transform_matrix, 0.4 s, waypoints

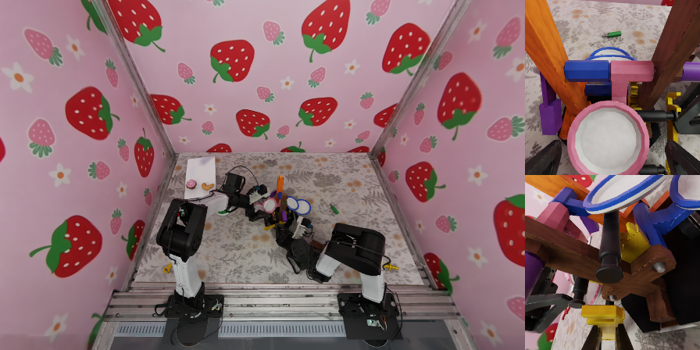R 274 -4 59, 87 45 -22, 6 -53 -84, 13. L 355 48 94, 7 -87 -49, -100 -9 2, 92. Camera -118 62 886, 63 0 -78, -1 -100 -1
right matrix: 0.495 0.065 0.867 0.274 -0.717 -0.534 0.449 -0.004 0.492 -0.843 -0.218 0.059; gripper: 0.013
left matrix: 0.063 -0.996 0.069 0.355 -0.484 -0.091 -0.871 0.048 0.873 0.022 -0.487 0.094; gripper: 0.092

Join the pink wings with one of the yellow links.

right gripper: 0.000
left matrix: 0.057 -0.995 0.085 0.361 -0.473 -0.102 -0.875 0.037 0.879 0.010 -0.476 0.091
